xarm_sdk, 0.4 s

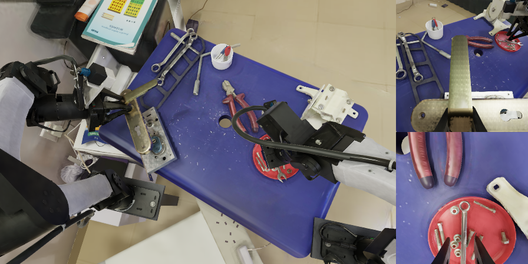R 200 -67 46, 23 15 -96, 48 -88 -2, 26. L 216 310 155, 41 -70 -58, -80 -58 14, 22. Camera 33 35 664, 27 16 -95, 20 -97 -10
right.set_servo_cartesian([199.8, -66.6, 46.1, -178.7, -15.6, 28.3])
right.set_gripper_position(241)
left.set_servo_cartesian([216.5, 310.2, 154.9, 166.8, -53.6, -43.3])
left.set_gripper_position(207)

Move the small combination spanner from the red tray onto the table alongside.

right.set_servo_cartesian([200.1, -67.4, 43.1, -179.3, -15.0, 28.0])
right.set_gripper_position(243)
left.set_servo_cartesian([217.6, 307.1, 157.7, 165.9, -55.1, -42.2])
left.set_gripper_position(0)
